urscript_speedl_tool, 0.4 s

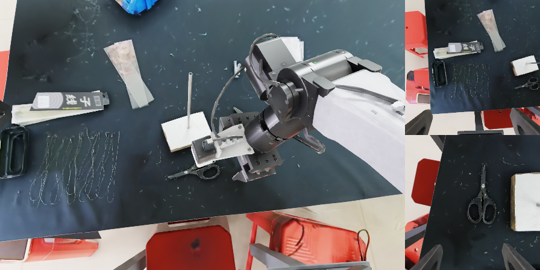R 64 468 104, -39 90 -19, -32 6 94, 72. L -262 252 104, -1 89 45, 100 -2 4, 92. Camera 555, 2 95 31, 100 -2 0

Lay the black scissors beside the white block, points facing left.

speedl(in_tool([0.001, 0.001, -0.002, 0.00, 0.00, 0.01]), a=5) # right
rq_move(53) # right
speedl(in_tool([0.000, 0.000, 0.000, 0.00, 0.00, 0.00]), a=5) # left
rq_move(0) # left
